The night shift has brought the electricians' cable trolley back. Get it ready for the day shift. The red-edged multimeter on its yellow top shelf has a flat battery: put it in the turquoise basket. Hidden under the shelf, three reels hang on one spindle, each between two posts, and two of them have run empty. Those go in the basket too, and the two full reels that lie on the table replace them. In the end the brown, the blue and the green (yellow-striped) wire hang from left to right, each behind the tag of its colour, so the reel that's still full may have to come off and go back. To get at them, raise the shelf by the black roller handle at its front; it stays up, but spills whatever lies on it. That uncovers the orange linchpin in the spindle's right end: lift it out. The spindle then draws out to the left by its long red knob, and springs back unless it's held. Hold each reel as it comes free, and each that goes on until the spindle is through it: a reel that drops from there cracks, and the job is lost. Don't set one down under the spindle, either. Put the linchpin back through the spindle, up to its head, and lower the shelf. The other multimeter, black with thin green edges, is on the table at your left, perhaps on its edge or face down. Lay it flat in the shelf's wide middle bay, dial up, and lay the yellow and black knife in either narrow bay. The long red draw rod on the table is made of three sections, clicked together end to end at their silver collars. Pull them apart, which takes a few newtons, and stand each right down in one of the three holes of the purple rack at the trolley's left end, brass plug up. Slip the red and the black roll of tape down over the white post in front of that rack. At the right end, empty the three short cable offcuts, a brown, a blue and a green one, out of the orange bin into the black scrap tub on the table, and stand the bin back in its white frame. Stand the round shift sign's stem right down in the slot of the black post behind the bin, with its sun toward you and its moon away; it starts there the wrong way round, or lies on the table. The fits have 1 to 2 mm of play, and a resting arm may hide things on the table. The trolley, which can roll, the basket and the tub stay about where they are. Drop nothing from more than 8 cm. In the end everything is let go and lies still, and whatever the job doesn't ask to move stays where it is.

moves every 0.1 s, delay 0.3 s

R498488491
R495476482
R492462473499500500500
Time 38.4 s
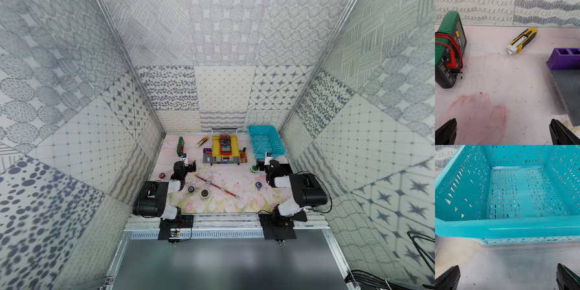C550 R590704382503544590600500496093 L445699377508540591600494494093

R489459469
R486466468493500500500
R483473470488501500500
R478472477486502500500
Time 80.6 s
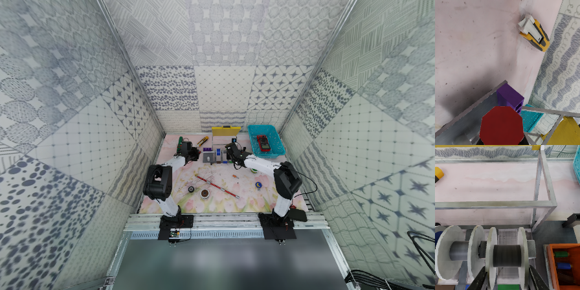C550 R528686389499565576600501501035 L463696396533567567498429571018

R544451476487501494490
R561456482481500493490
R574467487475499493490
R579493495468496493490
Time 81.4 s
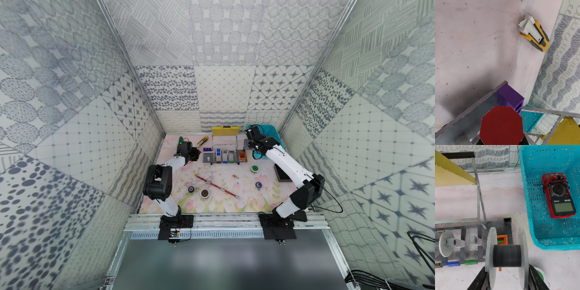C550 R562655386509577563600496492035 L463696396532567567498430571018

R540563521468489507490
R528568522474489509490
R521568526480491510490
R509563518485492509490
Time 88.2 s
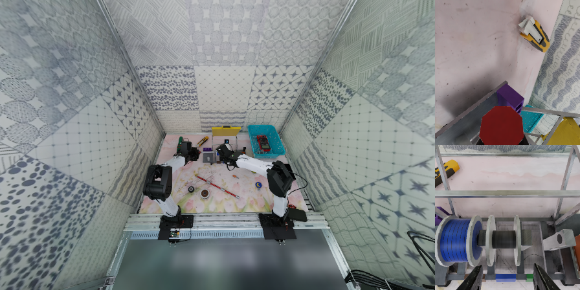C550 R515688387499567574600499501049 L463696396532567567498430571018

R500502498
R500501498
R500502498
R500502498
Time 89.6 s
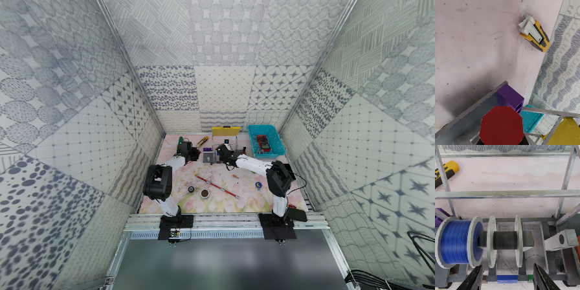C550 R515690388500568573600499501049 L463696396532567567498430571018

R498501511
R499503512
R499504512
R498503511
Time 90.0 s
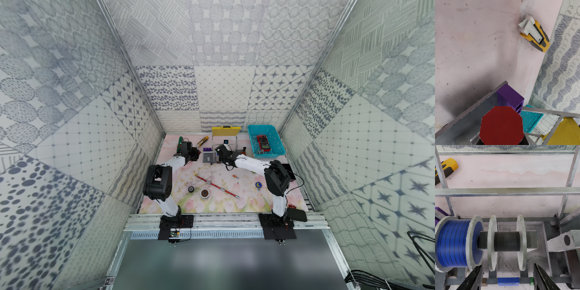C550 R515691389500568573600499500049 L463696396532567567498430571018

R498501509
R497500507
R497499506
R497499506
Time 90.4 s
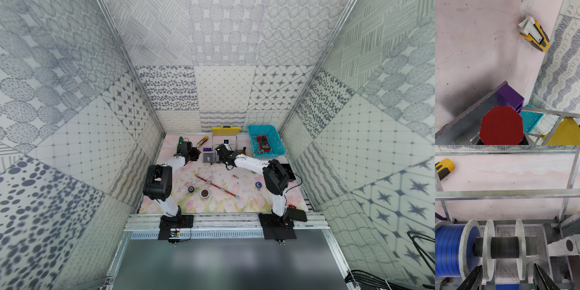C550 R515693390501568573600499500049 L463696396532567567498430571018

R498500505500498500492
R499500503500499500492
R499500501500499500484
R500500500500500500484
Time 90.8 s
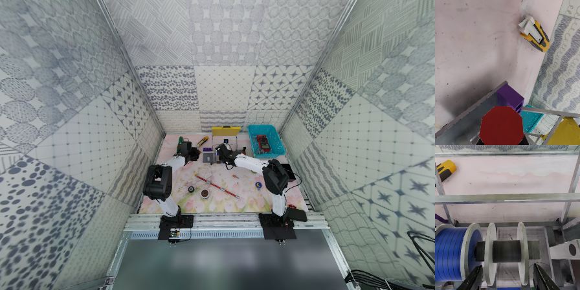C550 R515692392500567574600500501046 L463696396532567567498430571018

R500500500500500500484
R499500500500500500484
R499500500500500500492
R499500500500500500492
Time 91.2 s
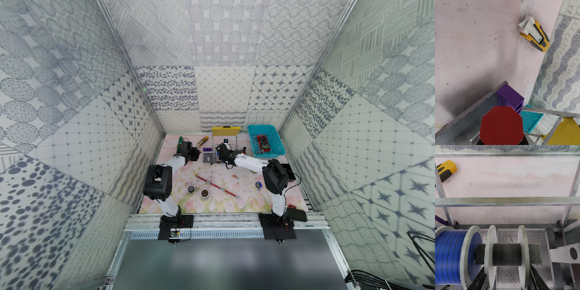C550 R515693392500568574600499501036 L463696396532567567498430571018

R499500500500500500492
hold
hold
hold
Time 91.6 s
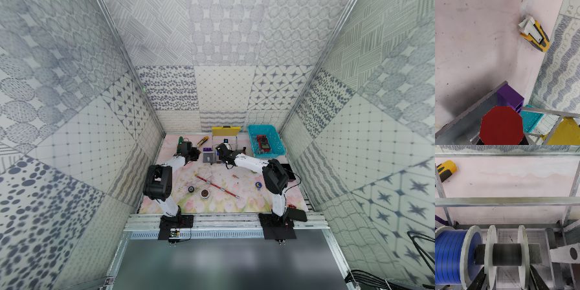C550 R515693392500568574600499501036 L463696396532567567498430571018

L492500500
L483500500
L477500500
L474500500
L478500500
L484500500
L486500500
L486500500
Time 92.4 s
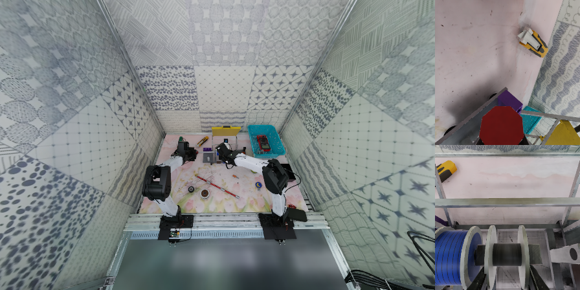C550 R515692392500568574600499501036 L457696396532567567498430571018

L486500500
L487500500
L487500500
L489500500
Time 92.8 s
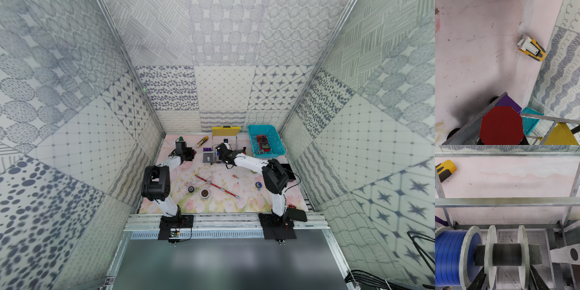C550 R515693392500568574600499501036 L453696396532567567498430571018

L492500500
L494500500
L495500500
L495500500
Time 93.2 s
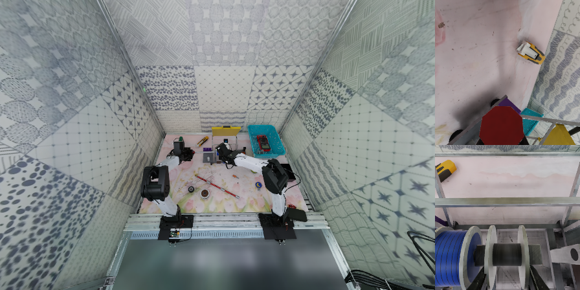C550 R515693392500568574600499501036 L451696396532567567498430571018

L497500500
hold
hold
hold
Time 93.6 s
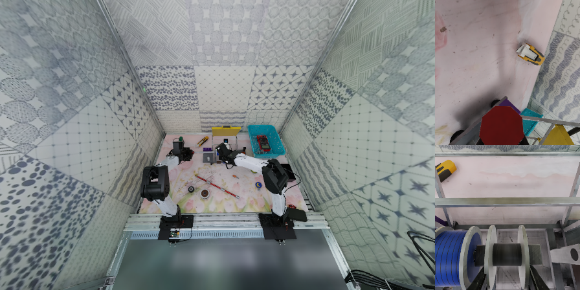C550 R515693392500568574600499501036 L450696396532567567498430571018

R500493495
R498487489500499501490
R499479483
R499471477
R506462470
R513459466499500500490
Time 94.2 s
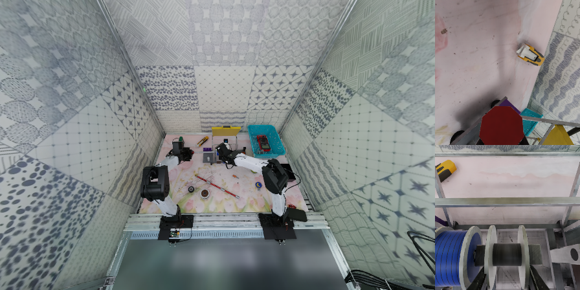C550 R515692392500568574600499501036 L450696396532567567498430571018

R537462467496500500490
R561469470492501498490
R581480475488501497490
R589485483486501496490
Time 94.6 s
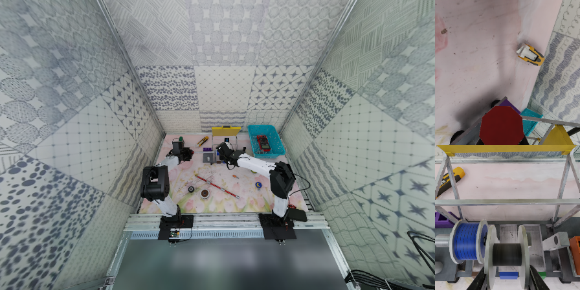C550 R516679384496566575600502503036 L450696396532567567498430571018

R586494490484498495490
R580501494482495495490
R577507497480493495490
R575507499480492497490
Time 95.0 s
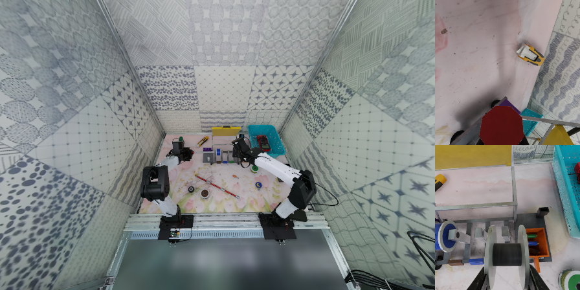C550 R543670382500572570600504496035 L450696396532567567498430571018

R571501503481491498490
R567499508482490500490
R562510516482489500490
R558521521481489500490
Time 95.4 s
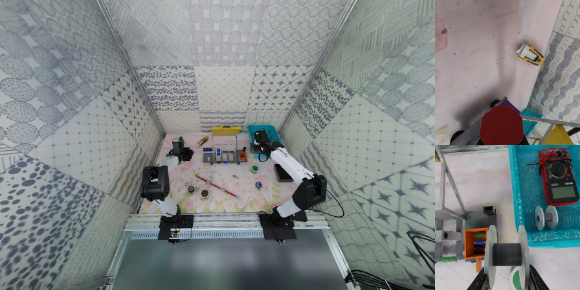C550 R573669386504581558600501492035 L450696396532567567498430571018

R549528525482490500490
R541531529484491501490
R524534518487491502490
R512537507490493502490
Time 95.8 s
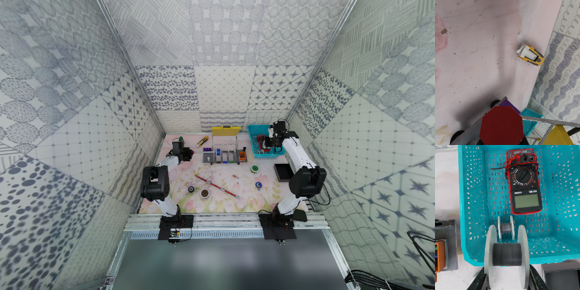C550 R597672398504588547600498494036 L450696396532567567498430571018

R500540495492494502490
R496542494495495502490
R495540495496496502490
R495531497498497502490
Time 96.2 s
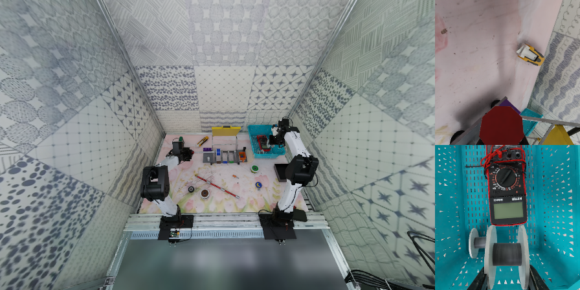C550 R605681404503591541600498497036 L450696396532567567498430571018

R496521501500497501490
R496520501500497501490
R496516499499497502490
R496512497498498502490
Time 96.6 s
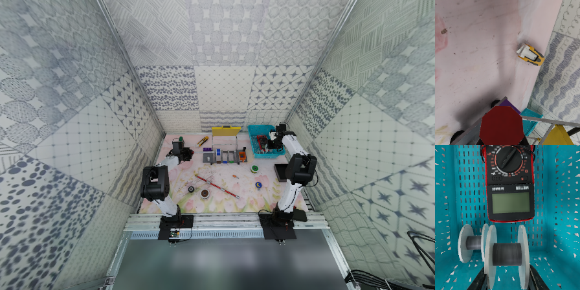C550 R605692403502593538600498499036 L450696396532567567498430571018

R495509496497498502490
R495509495496498502490
R495510493496498502490
R496509493496498502490
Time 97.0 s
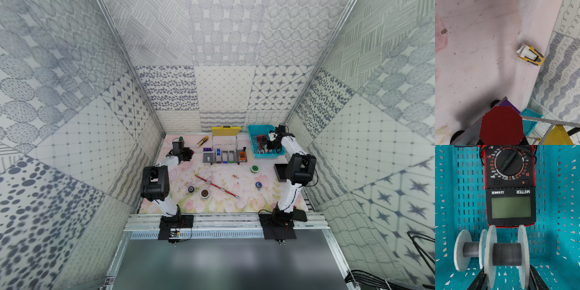C550 R605694405502592540600498499036 L450696396532567567498430571018

R496509493496498501490
R497508494496499501490
R498506495497499501490
R499504496
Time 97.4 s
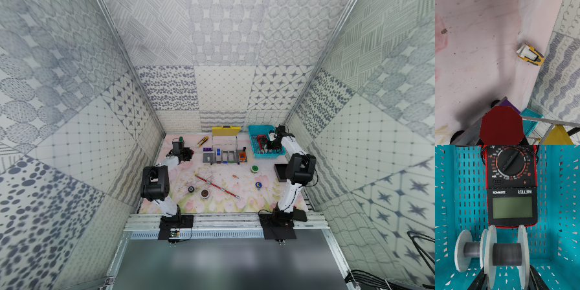C550 R604694404501592540600499500036 L450696396532567567498430571018

R499501497
hold
hold
hold
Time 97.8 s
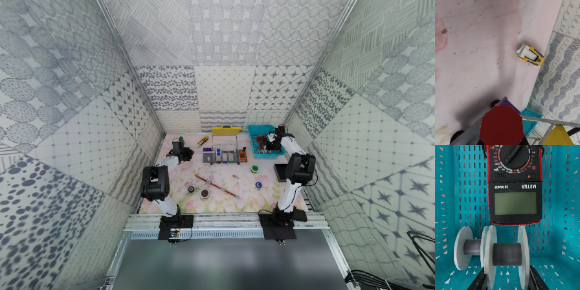C550 R604696403500593537600500501036 L450696396532567567498430571018

hold
hold
R500499500500500500515
R500499500500500500515
R500499500500500500511
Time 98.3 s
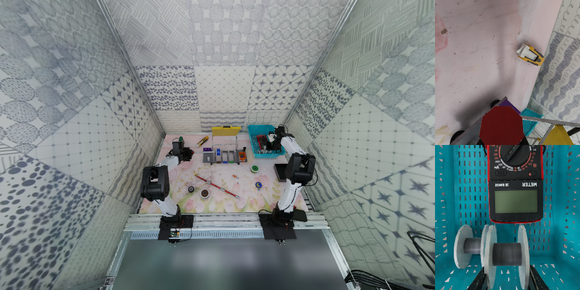C550 R604696403499593537600500501036 L450696396532567567498430571018

hold
hold
hold
R501485495
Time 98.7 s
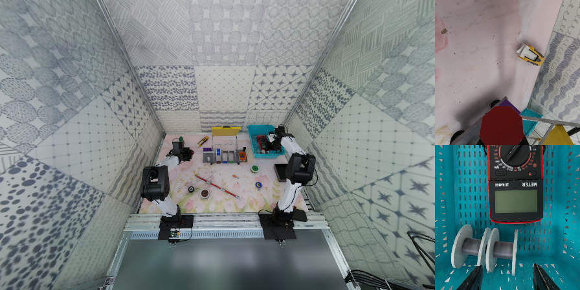C550 R604696403499593537600500501049 L450696396532567567498430571018

R500472490
R499458485
R499443484504500499500
R478445485508500499500
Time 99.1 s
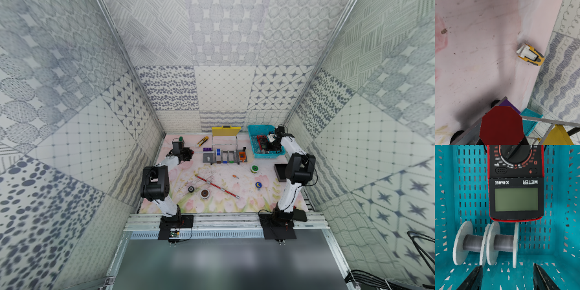C550 R603697401499594534600501501049 L450696396532567567498430571018

R457456484510500499500
R433475484511500500500
R419490485511502500500
R418495491514505500500
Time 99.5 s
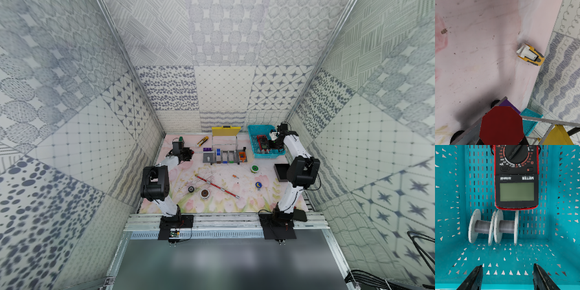C550 R601685397499593537600500502049 L450696396532567567498430571018

R423492496517508501500
R426488500519510501500
R426485501521511502500
R426484501521511502500
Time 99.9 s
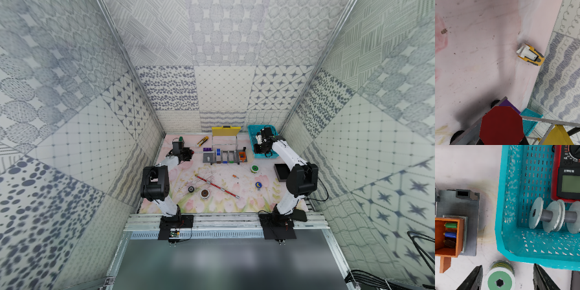C550 R568685388495591542599500511049 L450696396532567567498430571018

R426486500521511503500
R426488501520511503500
R425493502519512503500
R424492504518512503500
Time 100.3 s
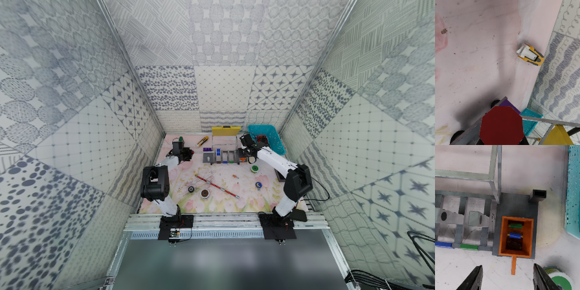C550 R540684383494584554599499512049 L450696396532567567498430571018

R424487504520511504500
R442489512518511504500
R460494518515511504500
R483501527512511503500
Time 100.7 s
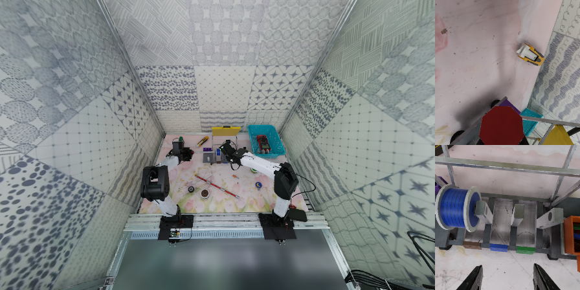C550 R512686379495577564599498511049 L450696396532567567498430571018

R499504534510510502500
R503499528508508502500
R503493522507507503500
R500487516507505503500
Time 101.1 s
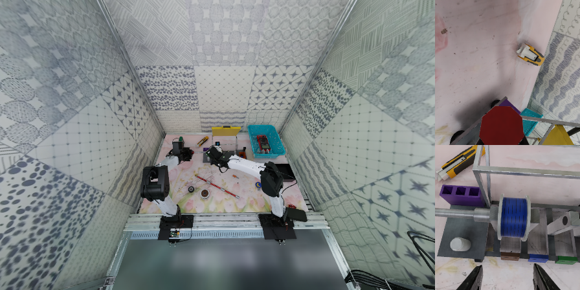C550 R501690381497572569600497507049 L450696396532567567498430571018

R499487512507504503500
R500488511507504502500
R500489510506504502500
R500490508505504502500
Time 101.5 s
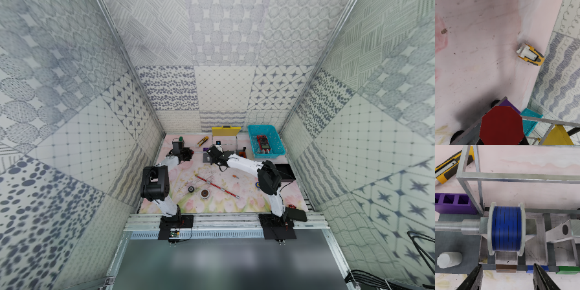C550 R502691384498572570600498505049 L450696396532567567498430571018

R500493506504503501500
R500498503
R500502501
R500503500
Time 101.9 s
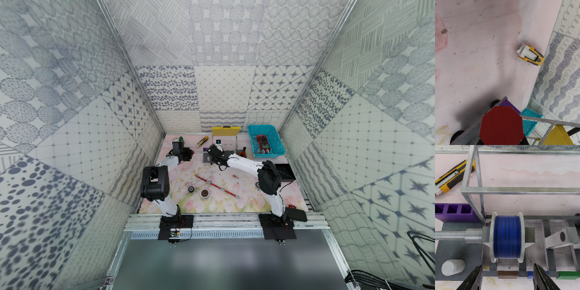C550 R502688387499568574600499502049 L450696396532567567498430571018

R500502499
hold
hold
hold
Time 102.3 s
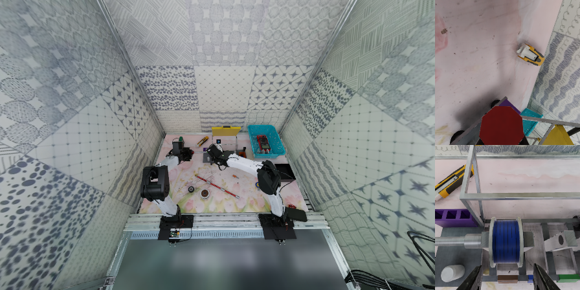C550 R502688387500567574600499501049 L450696396532567567498430571018

R500503503
R501506507
R500506506
R499507507
R498506507
R498505508
R498506508
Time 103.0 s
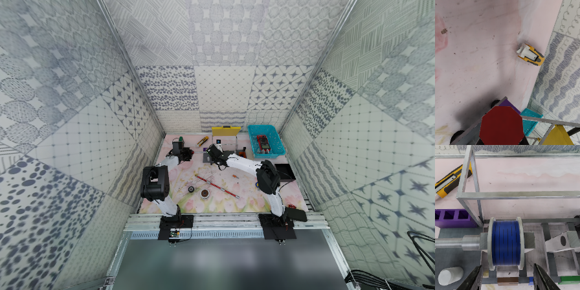C550 R502690388501567574600499500049 L450696396532567567498430571018

R497506508
R497506508
R497505505499497500500
R497503503499497500500
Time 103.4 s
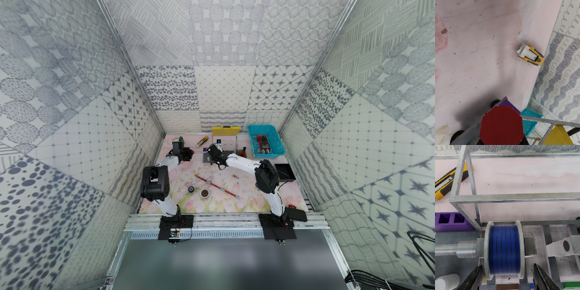C550 R502692391501567574600499499049 L450696396532567567498430571018

R496501501499497500500
R496502500499497500500
R496502500499497500492
R496503500498497500492
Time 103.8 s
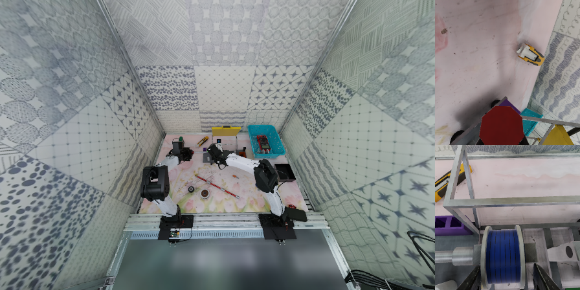C550 R502692392502566575600499499049 L450696396532567567498430571018

R497503500498497500484
R498502500499498500484
R499501500499499500484
R499501500499499501484
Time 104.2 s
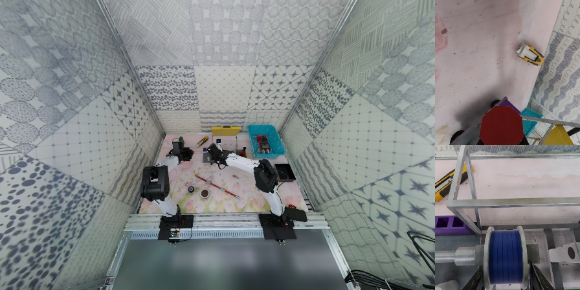C550 R501692392500567574600499500037 L450696396532567567498430571018

R499501500499499501492
R499501500500499501492
R499501500500500501492
hold
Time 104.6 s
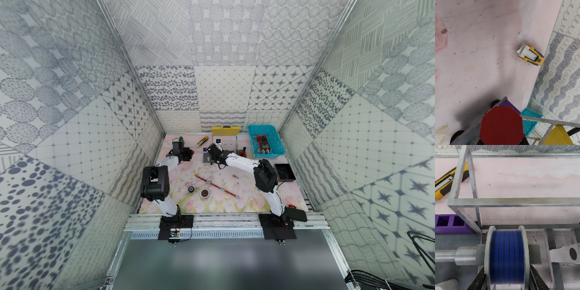C550 R502692392500567574600499501036 L450696396532567567498430571018

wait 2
L491500500
L483500500
L478500500
L480500500
L484500500
L487500500
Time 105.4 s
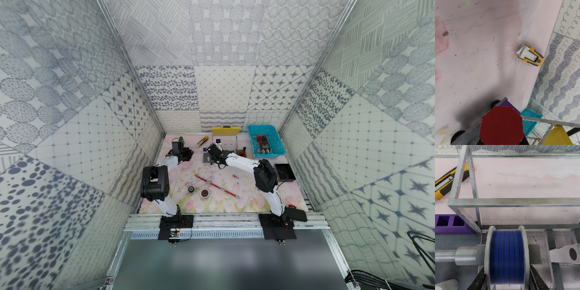C550 R502692392500567574600499501036 L448696396532567567498430571018

L485500500
L485500500
L485500500
L485500500
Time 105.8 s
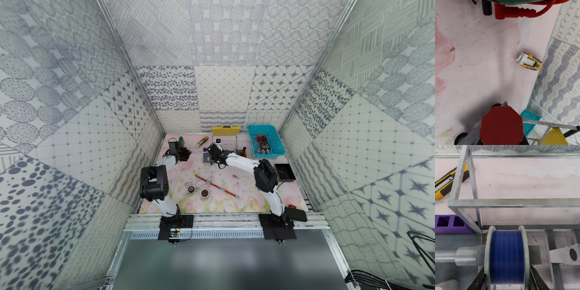C550 R502692392500567574600499501036 L444696395533567567498430571018

L486500500
L492500500
R501499498 L495500501
R501499498 L496500501
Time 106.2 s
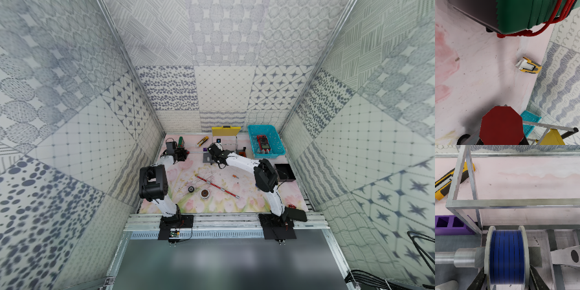C550 R502693393499568574600500501036 L440696395532567567498430571018

R501499498 L496500501
R501499498 L496500501
R501498499 L496500501
R501498499 L496500501
R501498499 L496500501
R501498499 L496500501
L496500501
